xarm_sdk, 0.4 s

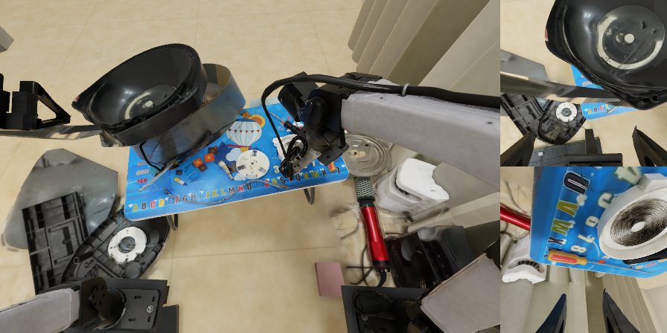R 361 -167 86, 31 -31 -90, 80 60 7, 33. L 273 351 300, 45 -2 -89, -2 -100 1, 92. Camera 63 2 542, 47 3 -88, 3 -100 -2
right.set_servo_cartesian([360.5, -167.2, 85.6, 175.8, 25.7, 125.3])
right.set_gripper_position(304)
left.set_servo_cartesian([273.4, 351.2, 299.5, 179.4, -26.5, -0.6])
left.set_gripper_position(850)

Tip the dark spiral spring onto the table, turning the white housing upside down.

right.set_servo_cartesian([369.1, -153.6, 76.2, 180.1, 28.8, 135.9])
right.set_gripper_position(298)
